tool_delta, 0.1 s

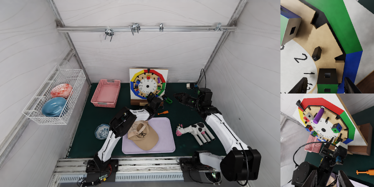R 246 606 485, -65 34 68, 64 73 25, 35. L 106 754 608, 5 23 97, 49 84 -23, 53. Camera 881, 0 77 64, 100 0 0

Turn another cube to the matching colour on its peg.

R500500500 L498501501499499501501
